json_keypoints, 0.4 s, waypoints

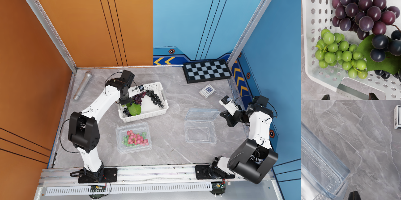R 269 -364 149, 47 42 -78, 65 -76 -1, 0. L 404 168 137, 36 7 -93, -86 -35 -36, 40. Camera -107 22 976, 50 0 -86, -3 -100 -1
{"right": {"points": [212.2, -414.2, 242.4, 262.6, -356.6, 149.4, 275.7, -371.7, 149.3]}, "left": {"points": [360.6, 159.0, 248.9, 377.5, 157.0, 126.4, 429.8, 178.2, 148.2]}}

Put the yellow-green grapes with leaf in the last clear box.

{"right": {"points": [211.9, -414.4, 242.5, 262.3, -356.8, 149.6, 275.4, -371.9, 149.4]}, "left": {"points": [386.0, 170.0, 168.8, 389.9, 165.6, 45.9, 441.5, 179.8, 59.4]}}
